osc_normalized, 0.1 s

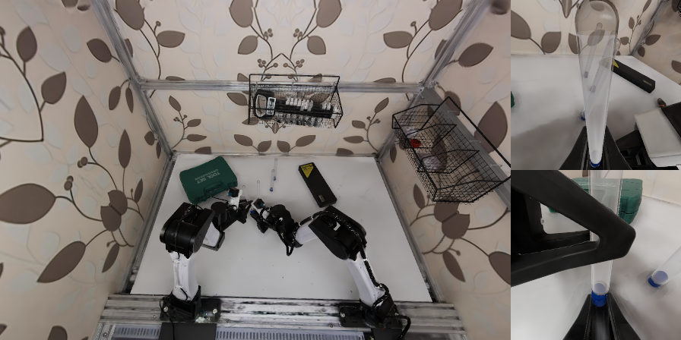R 376 99 12, 55 73 -40, 80 -60 -1, 14. L 395 119 81, 74 -64 -23, -58 -77 29, 14. Camera -98 69 918, 63 3 -78, 2 -100 -1

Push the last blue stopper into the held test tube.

[0.000, 0.000, 0.000, 0.000, 0.000, 0.000, 1.00, -0.003, -0.009, -0.001, 0.000, 0.000, 0.000, 1.00]
